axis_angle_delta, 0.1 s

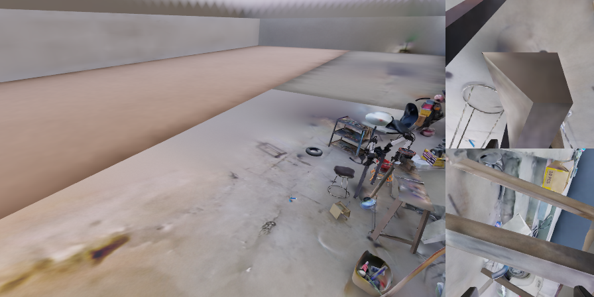R 14 12 607, 91 14 -40, 36 26 90, 69. L 142 303 536, -18 -27 -95, 98 -5 -17, 29. Camera 933 -3725 2513, -70 52 -49, 59 80 0

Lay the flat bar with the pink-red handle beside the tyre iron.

right rotation: 0.98 0.15 -0.09 0.1; gripper: 7.0
left position: -2.9 -7.4 0.8; rotation: -0.53 0.67 -0.52 10.6; gripper: 0.0
